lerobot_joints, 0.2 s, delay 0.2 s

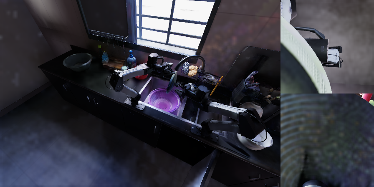R joints 56 53 20 33 -15 91, 151 -5 444, 32 95 -1, -3 0 -100, 65. L joints -28 53 47 2 62 -88, 158 53 552, -1 -100 -3, 2 -3 100, 8. Camera -573 -56 1068, 61 33 -73, 47 -88 -1
{"right_j1.pos": 56.1, "right_j2.pos": 53.3, "right_j3.pos": 20.4, "right_j4.pos": 32.6, "right_j5.pos": -15.5, "right_j6.pos": 91.3, "right_grip.pos": 71, "left_j1.pos": -28.4, "left_j2.pos": 52.7, "left_j3.pos": 46.9, "left_j4.pos": 2.0, "left_j5.pos": 61.9, "left_j6.pos": -88.0, "left_grip.pos": 9}

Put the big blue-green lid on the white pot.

{"right_j1.pos": 57.2, "right_j2.pos": 55.8, "right_j3.pos": 22.9, "right_j4.pos": 34.0, "right_j5.pos": -13.8, "right_j6.pos": 91.3, "right_grip.pos": 70, "left_j1.pos": -29.0, "left_j2.pos": 53.3, "left_j3.pos": 47.3, "left_j4.pos": 2.5, "left_j5.pos": 60.5, "left_j6.pos": -87.8, "left_grip.pos": 0}
